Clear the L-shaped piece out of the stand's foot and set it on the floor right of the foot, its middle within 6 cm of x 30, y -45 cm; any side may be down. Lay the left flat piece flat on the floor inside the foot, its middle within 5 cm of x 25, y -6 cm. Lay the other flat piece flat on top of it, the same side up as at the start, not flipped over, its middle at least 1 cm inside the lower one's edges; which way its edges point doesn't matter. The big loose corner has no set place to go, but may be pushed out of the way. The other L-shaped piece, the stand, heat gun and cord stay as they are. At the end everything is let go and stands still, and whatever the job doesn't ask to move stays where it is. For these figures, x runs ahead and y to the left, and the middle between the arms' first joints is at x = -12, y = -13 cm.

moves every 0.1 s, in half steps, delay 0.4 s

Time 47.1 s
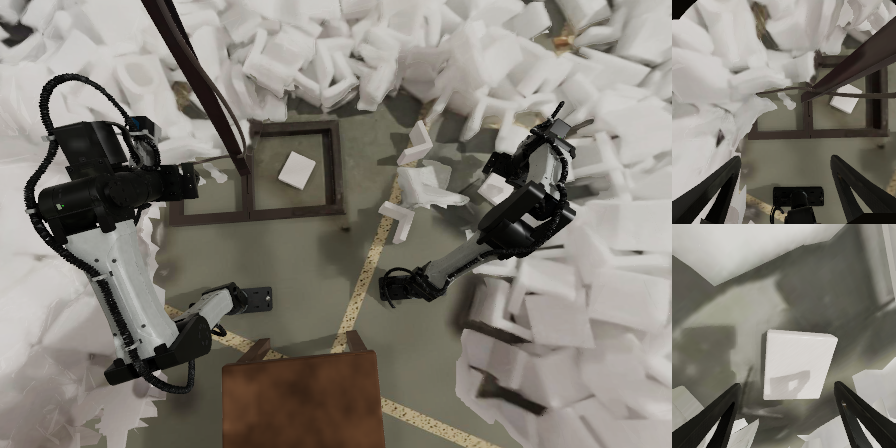C579 R640710329518598506585488448093 L421647301498590543600498509094

R495500508
R495500508
R495500506
R497500506
R498500504
R500500504
R498500504
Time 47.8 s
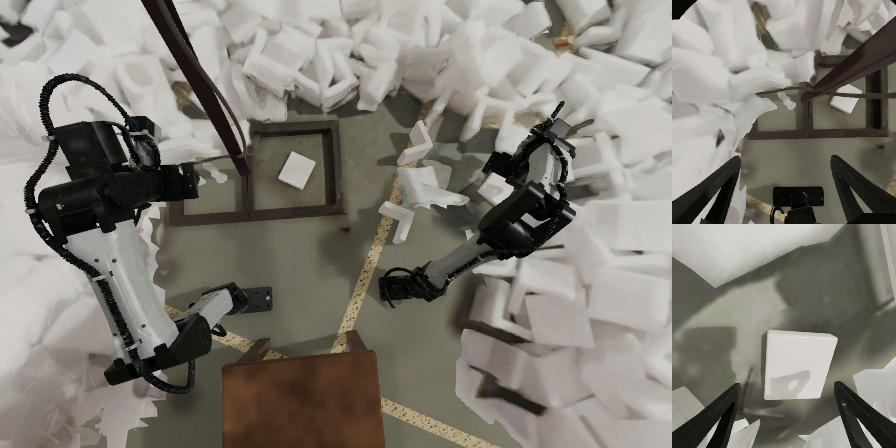C579 R639710329518598506584488448093 L421647301498590543600498509094

R512504501496512504500
R524508496493526509500
R532514493491526509500
R524534480485524511500
R513550465483516514500
R509552465485512511500
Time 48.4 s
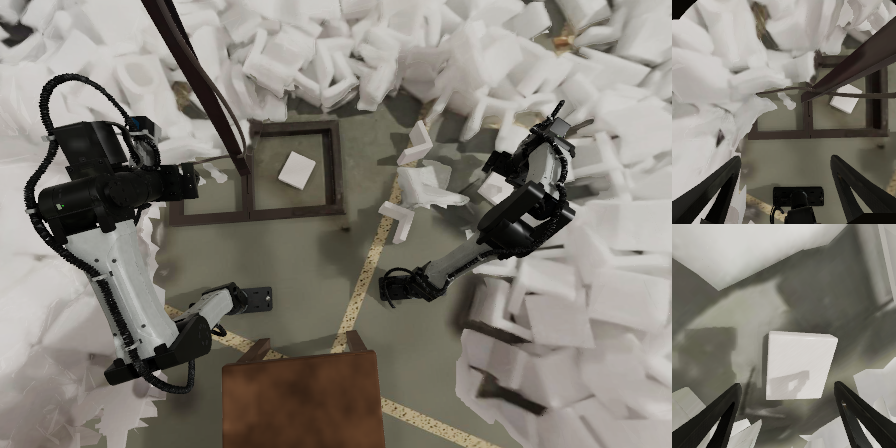C579 R640709330519598507583488446093 L421647301498590543600498509094

R506546473489506509500
R504546478491504509500
R508546473491504509500
R513548469491504509500
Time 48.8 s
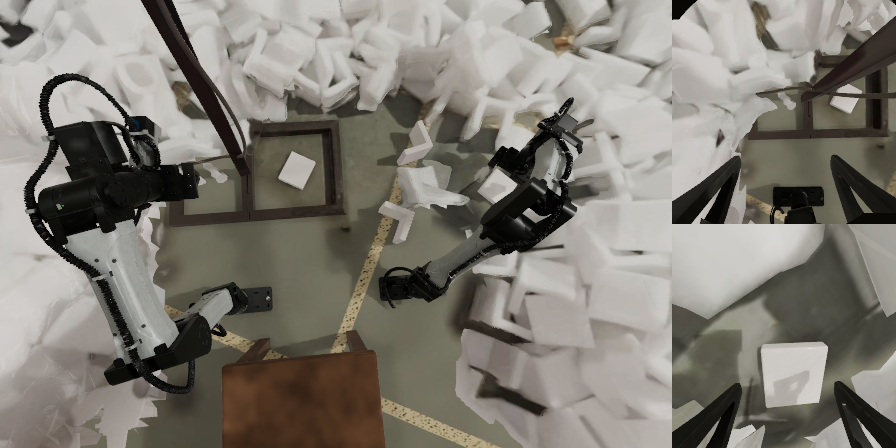C579 R644709331518598505578489439093 L421647301498590543600498509094

R513548467489502509500
R512548471489500507500
R506548477491500509500
R500548482493498511500
